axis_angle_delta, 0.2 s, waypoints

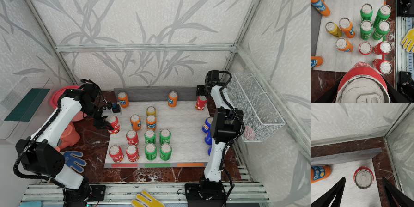R 553 -390 171, 61 -9 -79, -16 -99 0, 80. L 285 169 232, 2 -50 -86, -100 -8 2, 66. Camera -130 -57 877, 64 0 -77, -1 -100 -1

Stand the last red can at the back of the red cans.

right position: 0.0 0.0 0.0; rotation: -0.10 -0.80 0.59 0.1; gripper: 8.1
left position: -1.0 0.0 0.9; rotation: -0.98 -0.16 -0.15 3.2; gripper: 5.0
